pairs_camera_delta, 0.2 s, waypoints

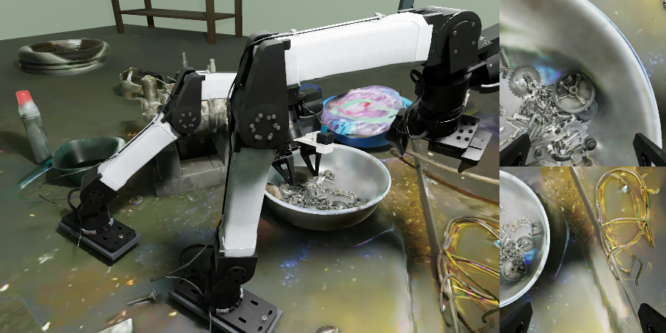R 327 -17 564, 33 57 75, 74 34 -58, 95. L 138 25 809, 29 96 1, -74 23 -63, 95. Camera 565, 0 -86 -52

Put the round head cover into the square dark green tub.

R: rotation rx=+0.1 ry=-0.1 rz=+0.0 | L: position x=+6 y=+24 z=-3 rotation rx=-2.5 ry=+1.0 rz=+1.3
